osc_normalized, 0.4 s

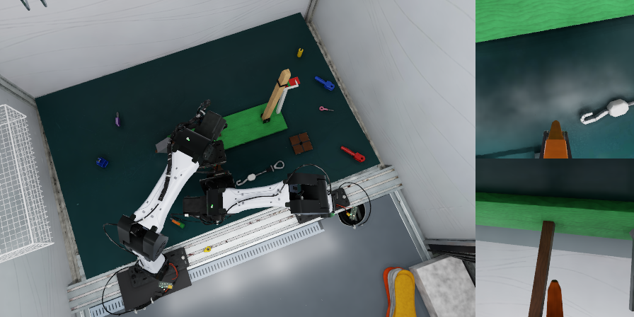R 237 1 115, 78 -22 -58, 17 98 -14, 10. L 256 5 168, 5 -16 -99, -16 -97 15, 42. Camera 9 12 1093, 23 -8 -97, -34 -94 0

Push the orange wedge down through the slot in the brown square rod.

[0.000, 0.000, 0.000, 0.000, 0.000, 0.000, 1.00, 0.000, 0.000, 0.001, 0.000, 0.000, 0.000, 0.05]
